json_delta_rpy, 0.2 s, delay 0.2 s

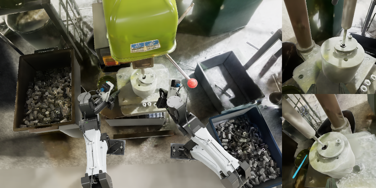R 255 -49 238, 80 42 -42, 23 -87 -43, 0. L 256 172 211, 78 -56 -29, -58 -81 2, 31. Camera -102 -1 1170, 34 5 -94, 7 -100 -3

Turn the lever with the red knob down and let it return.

{"right": {"position": {"x": -20.8, "y": -16.3, "z": 39.7}, "rotation": {"roll": -5.5, "pitch": -2.4, "yaw": 4.1}, "grip": 0.27}, "left": {"grip": 0.35}}
